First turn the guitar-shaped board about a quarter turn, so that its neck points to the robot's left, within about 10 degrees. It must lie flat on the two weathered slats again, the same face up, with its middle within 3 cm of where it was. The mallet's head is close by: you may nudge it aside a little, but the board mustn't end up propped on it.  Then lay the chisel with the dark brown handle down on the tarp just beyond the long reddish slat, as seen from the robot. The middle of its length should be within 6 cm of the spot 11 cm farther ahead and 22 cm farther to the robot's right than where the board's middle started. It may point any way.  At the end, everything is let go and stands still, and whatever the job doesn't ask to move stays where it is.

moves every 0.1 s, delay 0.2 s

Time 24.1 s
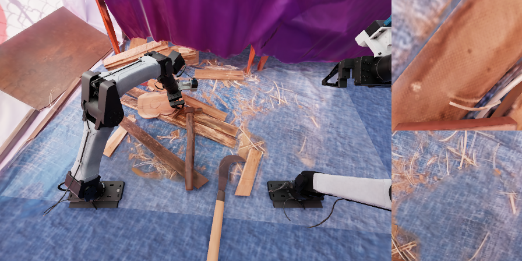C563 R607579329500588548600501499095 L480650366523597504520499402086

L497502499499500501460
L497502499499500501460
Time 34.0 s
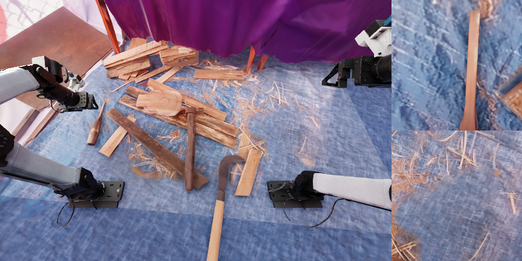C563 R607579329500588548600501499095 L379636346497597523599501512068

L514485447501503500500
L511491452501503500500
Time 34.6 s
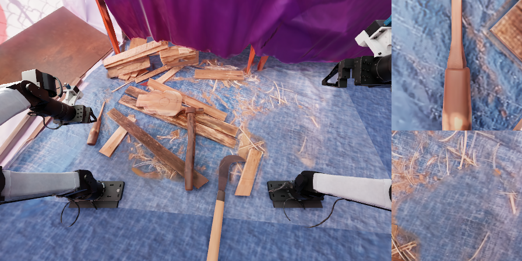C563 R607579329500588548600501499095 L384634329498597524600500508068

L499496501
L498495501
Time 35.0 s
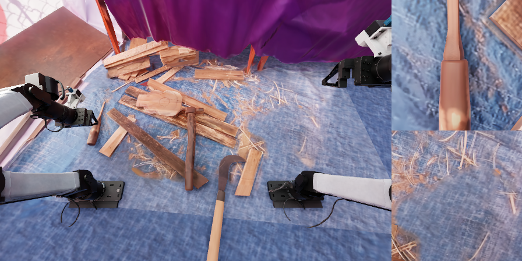C563 R607579329500588548600501499095 L384636327499598522600500507068

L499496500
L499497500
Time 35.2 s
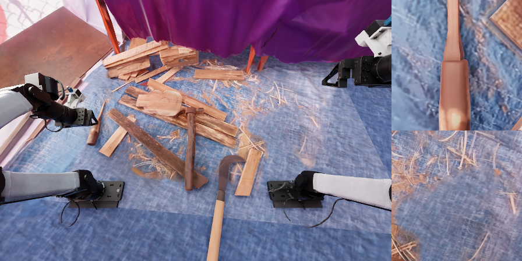C563 R607579329500588548600501499095 L384636327499597522600500507068

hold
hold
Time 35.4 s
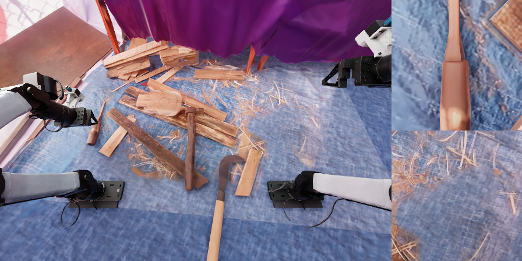C563 R607579329500588548600501499095 L384635327498597523600500508068

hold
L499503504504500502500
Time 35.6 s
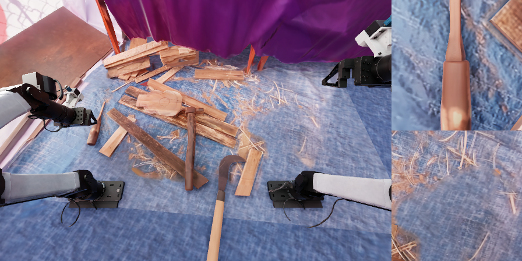C563 R607579329500588548600501499095 L384635327498597524600500508068

L498505509507500503500
L496515514510500504500
L495522520511499504500
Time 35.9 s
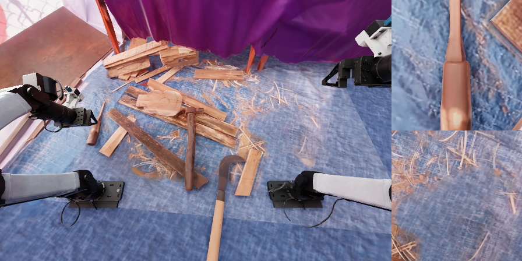C563 R607579329500588548600501499095 L384635327498597525600500508068

L495526517507499503500
L496524514503499501500
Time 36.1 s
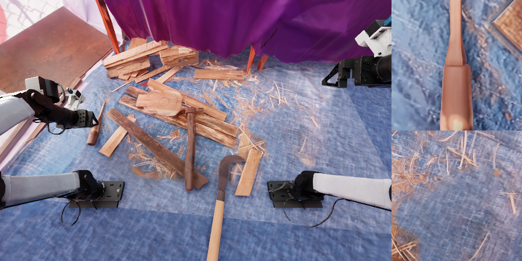C563 R607579329500588548600501499095 L384638328497596528600501508068

L496521510499499500500
L498519505497499499500
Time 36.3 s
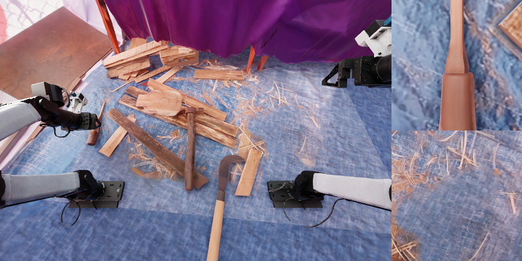C563 R607579329500588548600501499095 L383643329496595530600502508068

L500517502496499499500
L501516499495499499500
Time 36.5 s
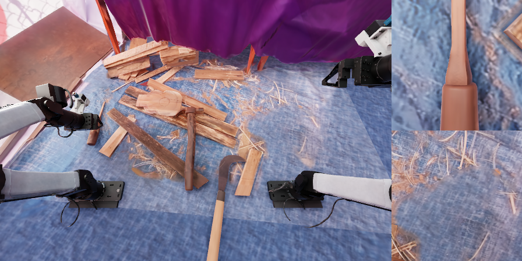C563 R607579329500588548600501499095 L383646330496595530600501508068

L502514498495499499500
L501513498495499499500
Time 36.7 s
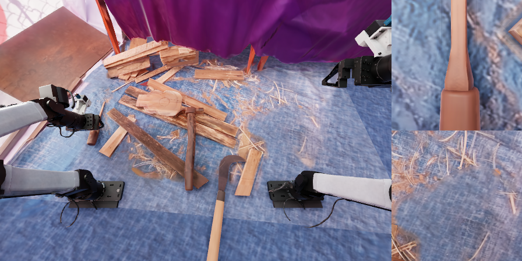C563 R607579329500588548600501499095 L383648330497596528600501508068

L500510498496499499500
L500508499
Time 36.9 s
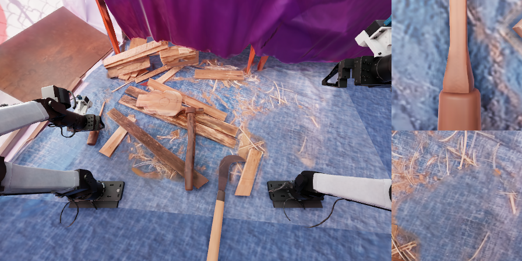C563 R607579329500588548600501499095 L383649330497596526600501508068

L500505500
L501504500
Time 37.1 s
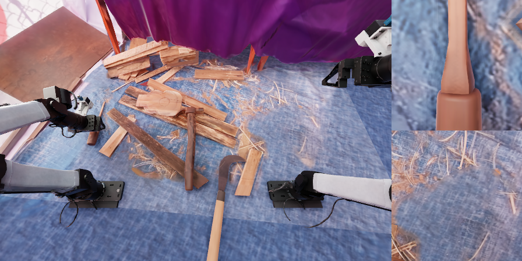C563 R607579329500588548600501499095 L383650329498597525600500508068

L500504500
L500504500
L500504500
L500502501
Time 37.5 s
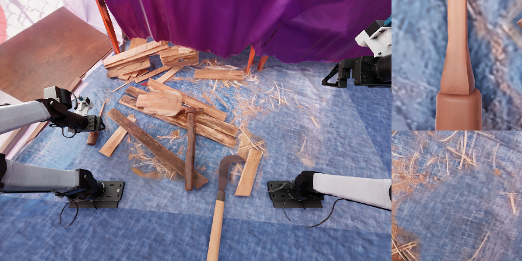C563 R607579329500588548600501499095 L383651329498597524600500508068

hold
L499499502
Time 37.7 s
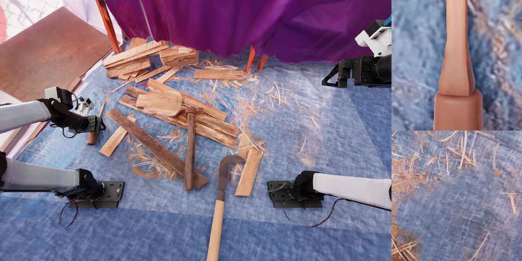C563 R607579329500588548600501499095 L383652329498597523600500508068

hold
hold
